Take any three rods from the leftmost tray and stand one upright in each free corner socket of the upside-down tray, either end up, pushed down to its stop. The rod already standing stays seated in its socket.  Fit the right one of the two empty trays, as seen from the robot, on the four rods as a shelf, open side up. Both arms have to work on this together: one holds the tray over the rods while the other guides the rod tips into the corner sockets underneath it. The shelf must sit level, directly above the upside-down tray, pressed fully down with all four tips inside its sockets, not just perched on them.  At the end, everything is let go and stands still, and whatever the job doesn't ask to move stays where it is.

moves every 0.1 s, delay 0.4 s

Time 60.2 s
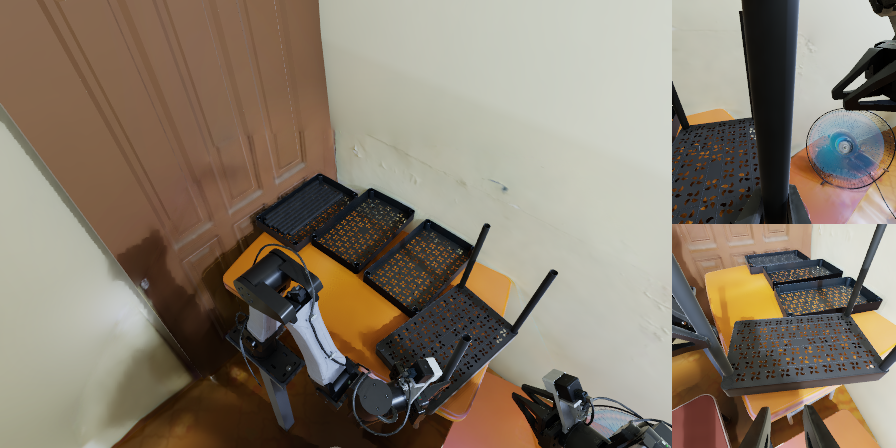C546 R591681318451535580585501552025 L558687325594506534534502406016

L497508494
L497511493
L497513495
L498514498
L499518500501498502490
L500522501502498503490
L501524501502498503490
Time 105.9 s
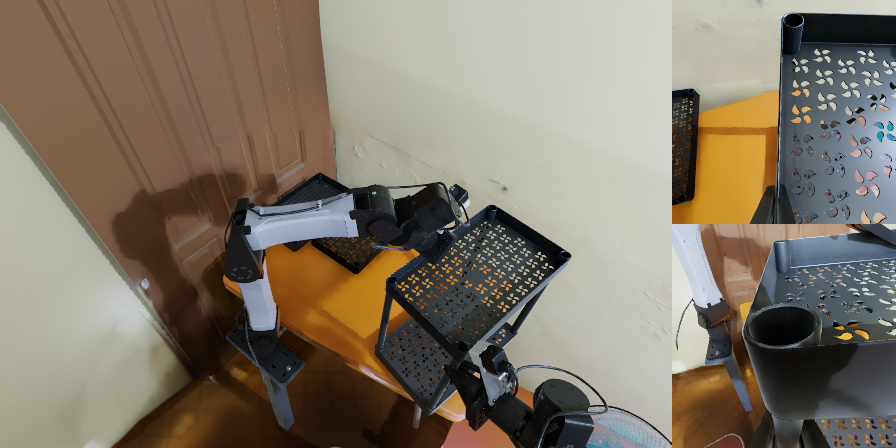C546 R555665324442527577580500560017 L560646382563563545559499419003

hold
hold
hold
L499501500
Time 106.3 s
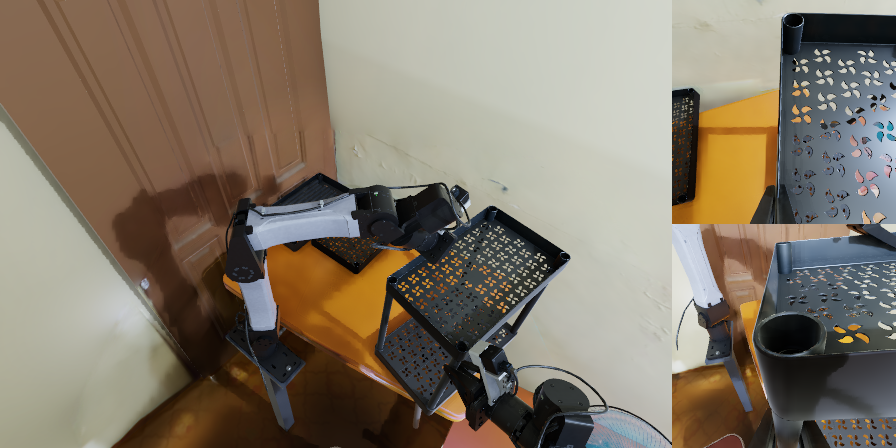C546 R555665324442527577580500560017 L561647382562564545559499419003

L499503500
L498504500500499501498
L498506500
L498507500
L498509500500499502498
L497510500
L497512500500499503498
L497512500500499503498
L497512500500499503498
L497512500500499503498
L497512500500499503498
L497509500
L498504501
L499501501
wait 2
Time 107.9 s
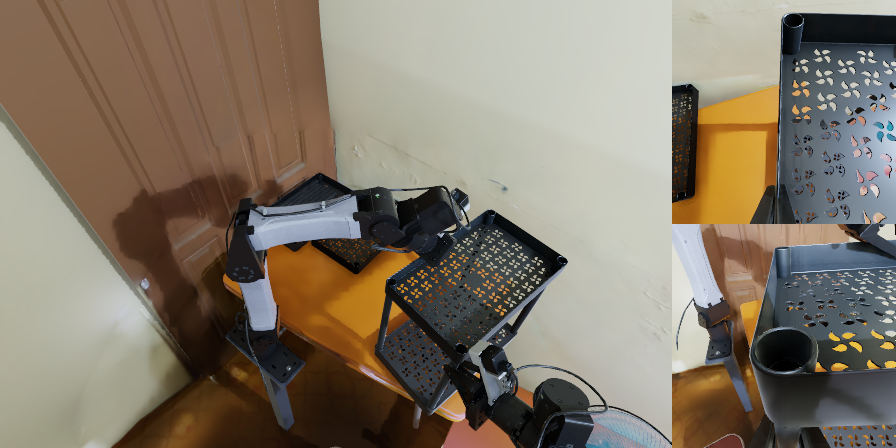C546 R555665324442527577580500560017 L560649382561566544559500419003

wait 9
R500500500500500500525
R500500500500500500525
R500500500500500500514
L501500497
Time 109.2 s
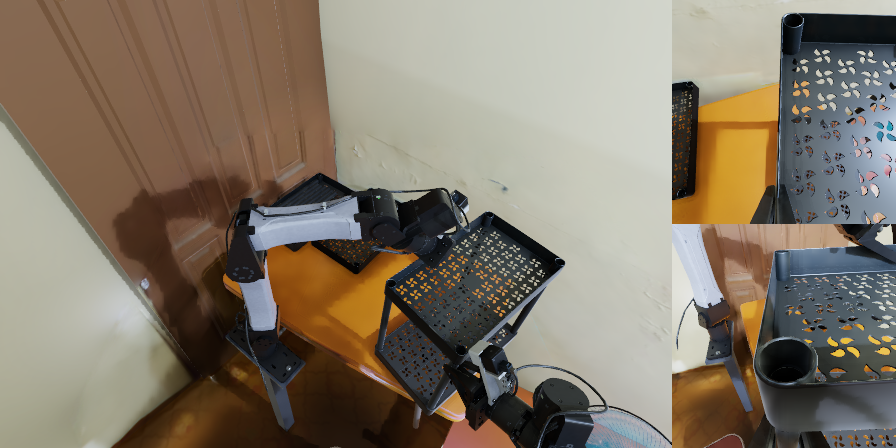C546 R555665324442527577580500560017 L560650382560566545560500420003

L501501497
L501501497
R498505491498496501500 L501501497
R496510483497492501500 L501501497
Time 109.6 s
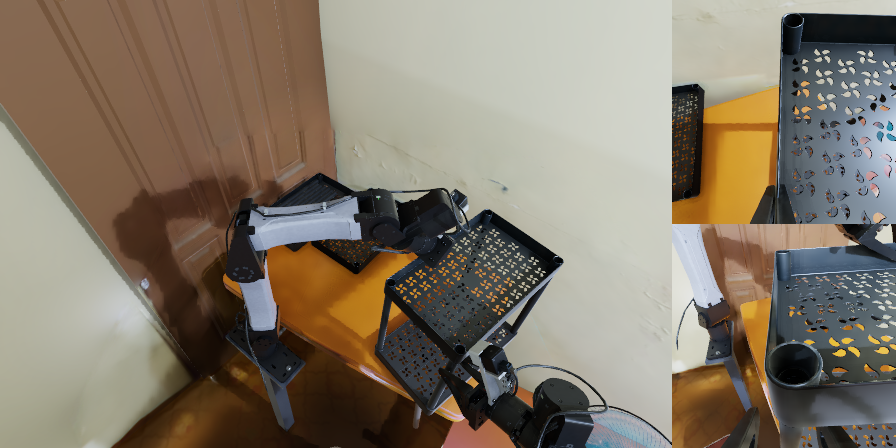C546 R555665324442527577580500560041 L560650383560565547560502420003

R495513472498489501500 L501501497
R493517463498486501500 L501500498
R504515469501489500500
R515514478503492499500
R537510503503500499500
R552504524503505498500
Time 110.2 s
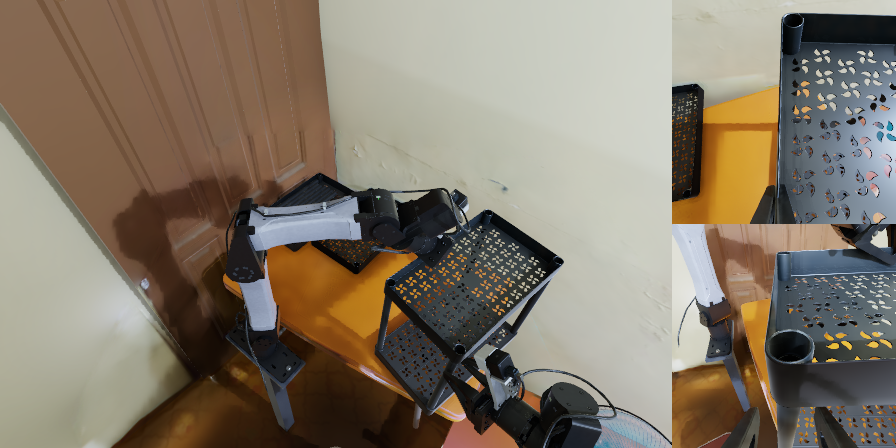C546 R557664322441525577579498561041 L560650383560565547560502420003

R562498540502508500500
R568494549503510499500
R569491551504510499500
R571490552504511500500
